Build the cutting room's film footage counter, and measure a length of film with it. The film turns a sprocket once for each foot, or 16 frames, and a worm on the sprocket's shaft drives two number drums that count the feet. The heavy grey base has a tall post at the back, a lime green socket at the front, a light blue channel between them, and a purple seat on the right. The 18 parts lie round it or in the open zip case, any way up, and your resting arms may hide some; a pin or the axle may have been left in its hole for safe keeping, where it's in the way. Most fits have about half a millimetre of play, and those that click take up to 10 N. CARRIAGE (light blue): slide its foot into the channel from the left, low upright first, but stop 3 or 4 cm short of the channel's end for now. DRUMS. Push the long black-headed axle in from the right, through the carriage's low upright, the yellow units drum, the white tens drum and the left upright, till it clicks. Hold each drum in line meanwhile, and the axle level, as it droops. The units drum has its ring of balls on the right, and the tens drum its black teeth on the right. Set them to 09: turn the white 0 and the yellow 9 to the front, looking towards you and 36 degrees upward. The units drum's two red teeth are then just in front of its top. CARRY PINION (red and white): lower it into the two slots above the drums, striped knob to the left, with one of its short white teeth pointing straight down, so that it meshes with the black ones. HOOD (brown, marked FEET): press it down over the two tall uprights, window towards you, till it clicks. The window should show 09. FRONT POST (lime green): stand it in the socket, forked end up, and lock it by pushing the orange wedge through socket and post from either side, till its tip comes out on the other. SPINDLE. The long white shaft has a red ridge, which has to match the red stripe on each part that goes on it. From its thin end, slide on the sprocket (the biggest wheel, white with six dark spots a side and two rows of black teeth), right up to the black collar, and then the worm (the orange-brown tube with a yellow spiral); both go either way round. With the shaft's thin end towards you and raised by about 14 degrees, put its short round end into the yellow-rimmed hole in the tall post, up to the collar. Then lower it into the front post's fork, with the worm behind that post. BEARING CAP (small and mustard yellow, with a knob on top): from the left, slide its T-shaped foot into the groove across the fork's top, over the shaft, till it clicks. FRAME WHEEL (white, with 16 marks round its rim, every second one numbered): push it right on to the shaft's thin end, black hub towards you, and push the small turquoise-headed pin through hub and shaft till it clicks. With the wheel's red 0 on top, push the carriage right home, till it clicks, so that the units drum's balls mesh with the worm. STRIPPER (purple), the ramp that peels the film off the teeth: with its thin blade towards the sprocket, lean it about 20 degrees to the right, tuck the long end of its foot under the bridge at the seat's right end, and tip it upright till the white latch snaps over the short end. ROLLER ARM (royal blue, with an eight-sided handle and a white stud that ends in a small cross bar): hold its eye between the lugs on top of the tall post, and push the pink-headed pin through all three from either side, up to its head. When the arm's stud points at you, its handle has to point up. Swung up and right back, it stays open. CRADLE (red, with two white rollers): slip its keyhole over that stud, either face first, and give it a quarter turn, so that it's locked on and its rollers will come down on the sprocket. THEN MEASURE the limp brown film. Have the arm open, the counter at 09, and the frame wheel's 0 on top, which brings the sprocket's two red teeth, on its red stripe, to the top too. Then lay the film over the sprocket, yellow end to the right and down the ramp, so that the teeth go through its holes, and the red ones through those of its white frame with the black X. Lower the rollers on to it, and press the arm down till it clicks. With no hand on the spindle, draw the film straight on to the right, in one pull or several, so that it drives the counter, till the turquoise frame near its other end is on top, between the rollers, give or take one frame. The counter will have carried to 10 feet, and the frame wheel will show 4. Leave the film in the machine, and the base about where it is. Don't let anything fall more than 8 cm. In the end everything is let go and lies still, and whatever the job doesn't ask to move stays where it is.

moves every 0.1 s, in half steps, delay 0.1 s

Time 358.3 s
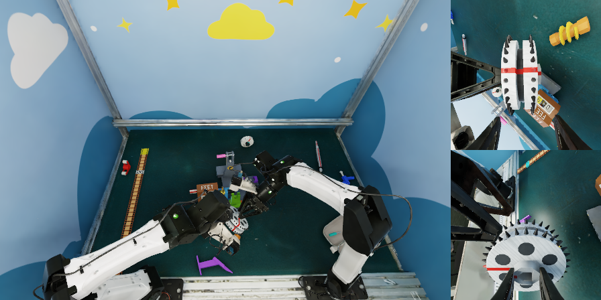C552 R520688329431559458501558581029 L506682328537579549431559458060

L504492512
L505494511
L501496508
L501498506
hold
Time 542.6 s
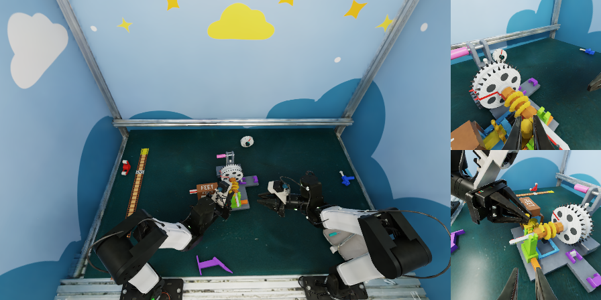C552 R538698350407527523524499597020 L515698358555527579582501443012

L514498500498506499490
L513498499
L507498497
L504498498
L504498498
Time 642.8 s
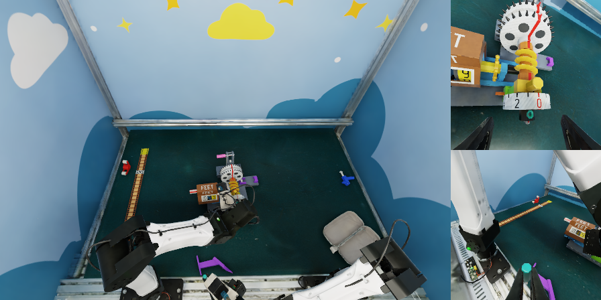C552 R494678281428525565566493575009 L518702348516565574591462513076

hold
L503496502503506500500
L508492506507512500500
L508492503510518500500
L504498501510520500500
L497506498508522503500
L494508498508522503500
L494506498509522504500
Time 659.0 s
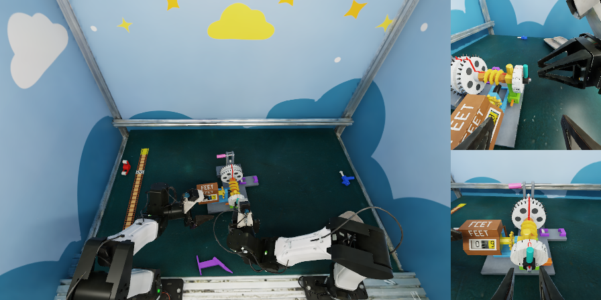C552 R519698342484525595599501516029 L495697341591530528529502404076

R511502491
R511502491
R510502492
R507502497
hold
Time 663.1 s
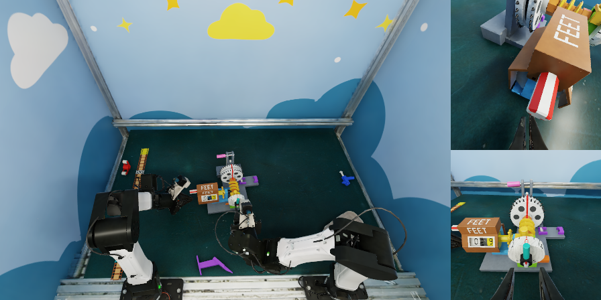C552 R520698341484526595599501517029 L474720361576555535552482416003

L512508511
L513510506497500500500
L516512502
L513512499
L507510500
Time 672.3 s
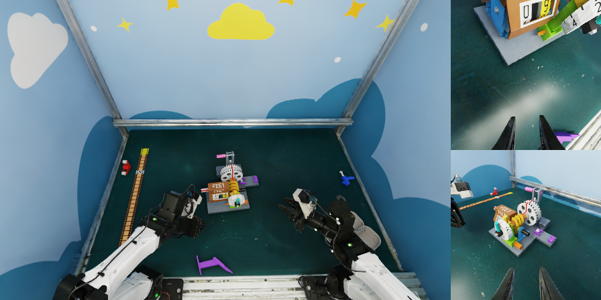C552 R559687342427527563564498577029 L486712327545585528588464468026

R521484498503462500500 L433536436465438549500
R522486501500464500500 L438526442471440548500
R523484502500464500500 L439518447474440548500
R516480502502468501500 L439518452475442549500
R510482500502472504500 L437518458479446551500
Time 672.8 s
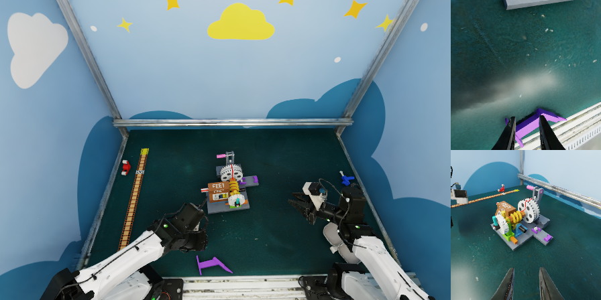C552 R567686347420529553554498584029 L489714312532594514595468493026

R500486493501476506500 L432518474485452548500
R497488493499482504500 L433516484491458547500
R496488495499486504500 L434512490495464545500
R497488498499490504500 L437512492496470544500
R500490500498492506500 L438510498500474542500
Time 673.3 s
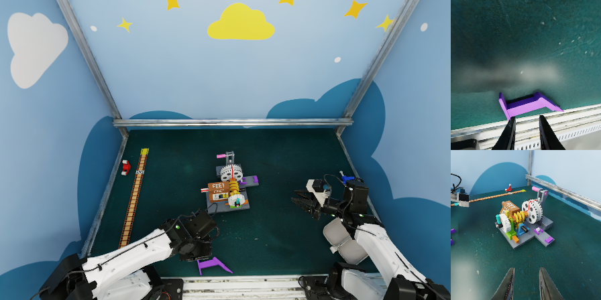C552 R568685347416528547548496588029 L491715304522597503597478511026

R500490500497492505500 L436510504504476539500
R499490502497494505500 L439510503503478541500
R496490499497494505500 L441510505502480543500
R497492498497494505500 L443510504500480542500
R497492498497494505500 L441508510503480541500
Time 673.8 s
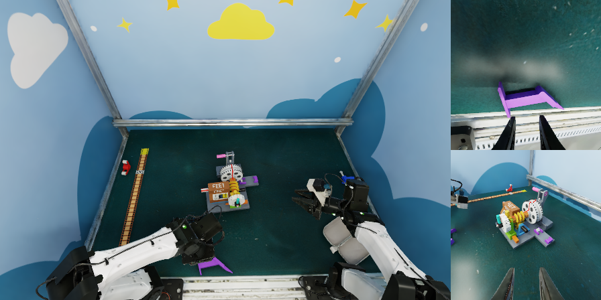C552 R568685347416528546547496588029 L492715302517598498597484519026

R497492498497494505500 L439508513503480541500
R497492498498496503500 L438508515505484538500
R498496499 L435508516508488537500
L434506514510492534500
L435506516510492534500
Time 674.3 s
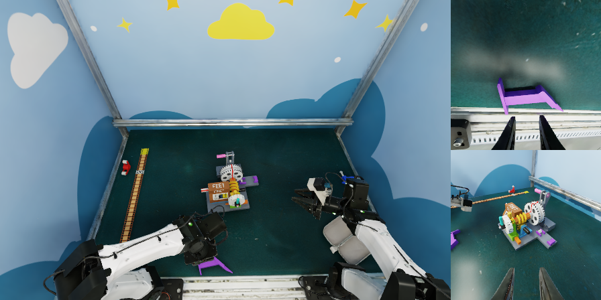C552 R568684347414528544545498589029 L492715301514599495596487524026

L437506517510492534500
L441506517511494532500
L448506518512496528500
L456504518513496524500
L466502517512498518500
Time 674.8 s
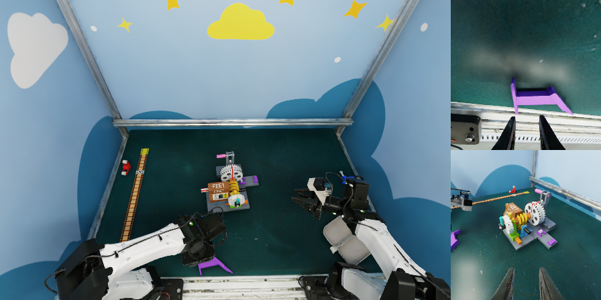C552 R568684347414527543545499589029 L487716301505600495597496526026

L476502517511498512500
L485502514509498509500
L493500510505500503500
L498500506
hold
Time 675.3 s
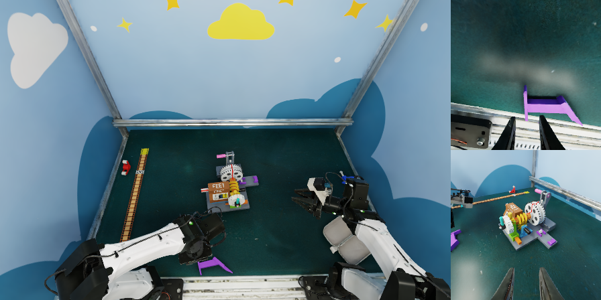C552 R568684347414527543545499589029 L484716303499600499596501527026

hold
hold
hold
hold
hold
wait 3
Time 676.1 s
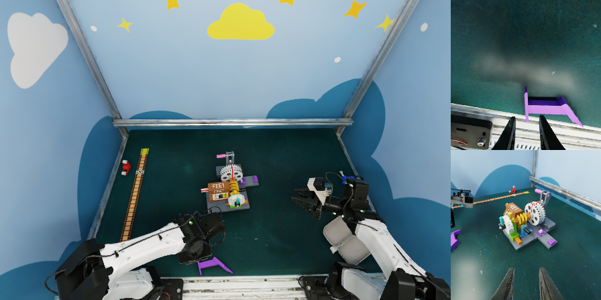C552 R568684347414527543545499589029 L484716303499600499596501527026

hold
L511518505502500494500
L518532510502500490500
L516536512502500490500
L505540503500500493500
L501538498
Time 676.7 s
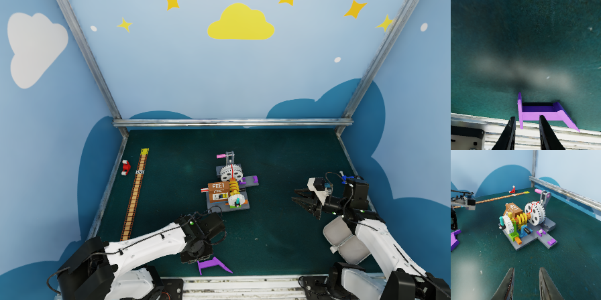C552 R568684347414527543545499589029 L486720305503600500596497527026

L496536495498500499500
L495534494
L496524495
L493522493
L491524491496500502500
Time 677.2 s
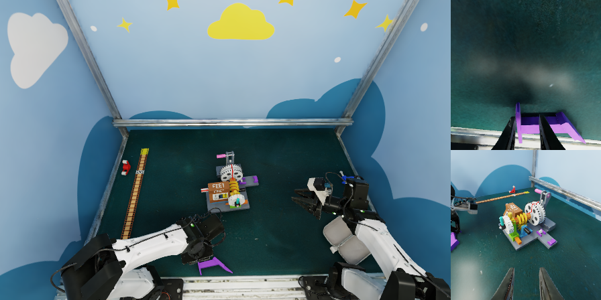C552 R568684347414527543545499589029 L486724305504600500596496527026

L488526489495500504500
L486526488497500505500
L488520489
L490516490
L491512491
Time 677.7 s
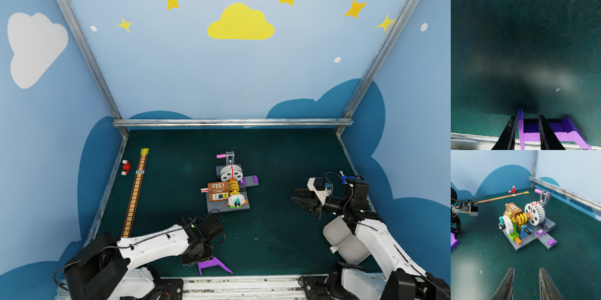C552 R568684347414527544545498589029 L485726304503600499596497527026

L491512491
L490512490
L490512490
L491510491
L496504495
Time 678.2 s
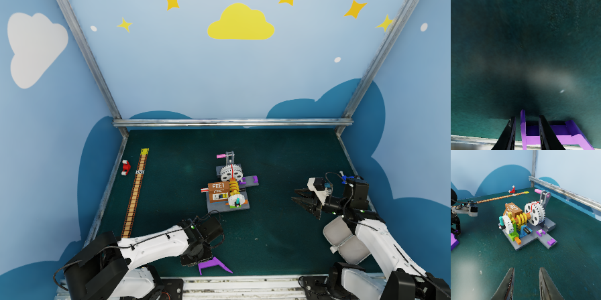C552 R568684347414528544545498589029 L484728304502600498596498527026

hold
hold
L500500500500498500474
L500500500500498500475
L500500500500500500491
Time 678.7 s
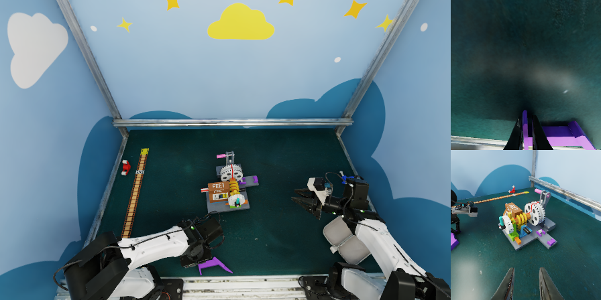C552 R568684347414528544545498589029 L484728303502600498596498527004

hold
hold
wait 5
R500504497490504500515 L495494497499500502497
R500508497480508501515 L492486494497500505497
R499512494471510499508 L489480492497500505496
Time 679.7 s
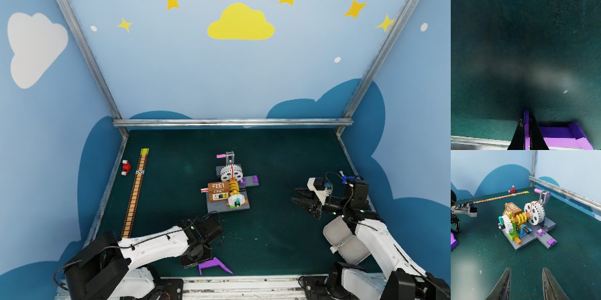C552 R568684347415529544546500589043 L484728303502600498596499527005

R497516493466512500500 L487474491495500507496
R484510484457514499500 L498460499499502502496
R472504478450516499500 L509450509502504497496
R459494471446518496500 L521440519511508488496
R455492471442520496500 L526436526517514480496
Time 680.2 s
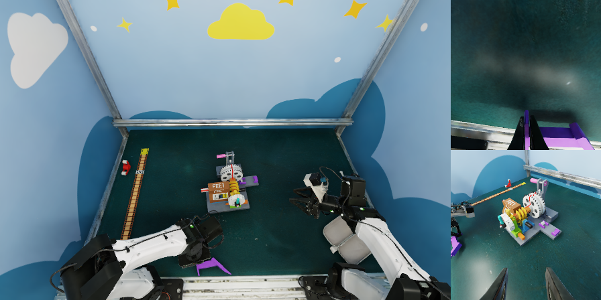C552 R564683346419539543552517583043 L484723303501600498596499527005

R453496467440522495500 L536434540524518473496
R454500468440524495500 L544432553530520467496
R471506475453522497500 L537446548523516475496
R473504476456520496500 L545448558525516471496
R467500474456520496500 L555444568530516467496
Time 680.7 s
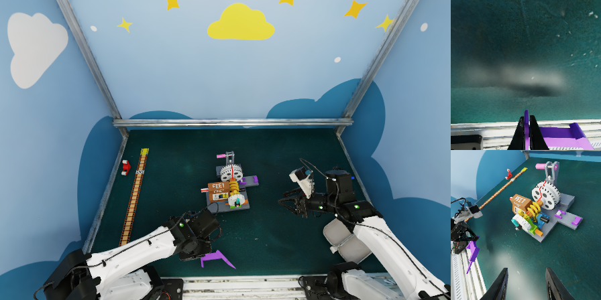C552 R555681341423553537560538571043 L488714309515598509597483517005

R466496476463514496500 L554446562527516468496
R461496475459514496500 L564440569531518463496
R460502474455516495500 L568436577533518460496
R460502474459514496500 L563440571531516463496
R455500471456514496500 L567434579536518459496
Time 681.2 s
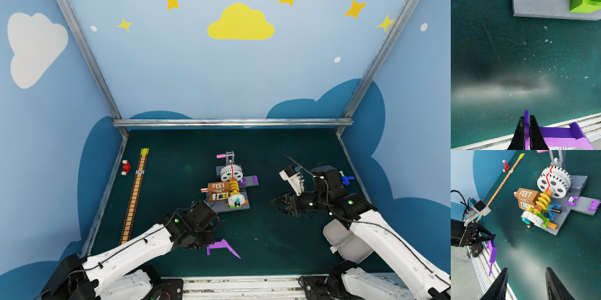C552 R545678337425561527563551559043 L494709319530593520594468507005

R450500470452516495500 L572430585540520457496
R457500474460514494500 L563436574535516464496
R454502475460514494500 L560442571534516465496
R451504473457514494500 L558446570534518465496
R462506478466510496500 L546452559528514471496
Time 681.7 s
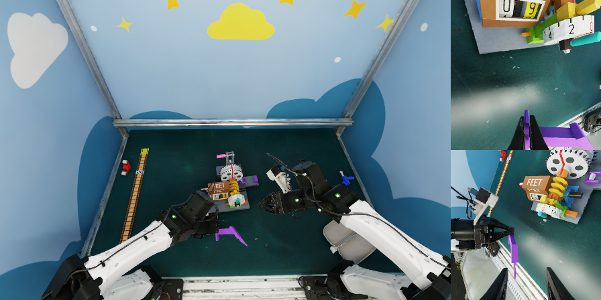C552 R535676332428568516567562541043 L502704329547583531588452495005

R461510482469510495500 L542456554528514471496
R463510486472508495500 L538460546526514474496
R463508486476506496500 L533466540523512477496
R467512491482504497500 L531466539523512477496
R475516494487504498500 L529466535523512477496
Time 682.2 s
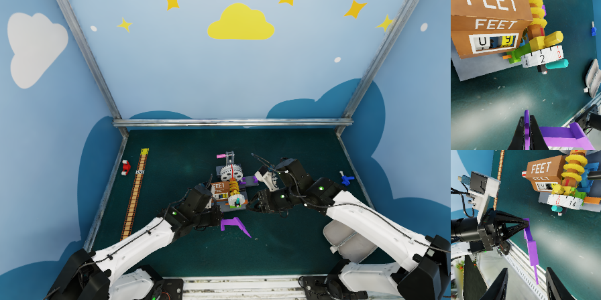C552 R527677331430571507569566528043 L506701335556575535582445486005

R478514497491504499500 L525468534522510479496
R478512497494502498500 L524468529518510481496
R481510496 L522468525517508483496
R482512495 L518470523517508483496
R483514496500498500500 L517472522518508485496
